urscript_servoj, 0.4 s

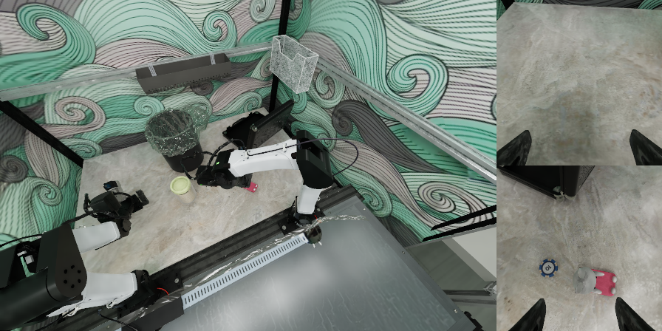R joints 55 98 72 -70 39 98, 246 -132 121, 48 -42 -77, -65 -76 1, 69. L joints 5 89 25 30 1 -2, 374 330 53, 83 5 -56, 8 -100 4, 96. Camera -119 0 720, 53 -24 -81, -42 -91 0
servoj([0.9614, 1.7050, 1.2512, -1.2188, 0.6874, 1.7159]) # right
rq_move(71) # right
servoj([0.0808, 1.5504, 0.4280, 0.5191, 0.0181, -0.0330]) # left
rq_move(0) # left

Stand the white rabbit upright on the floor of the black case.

servoj([0.9341, 1.7093, 1.1520, -1.0930, 0.6888, 1.6794]) # right
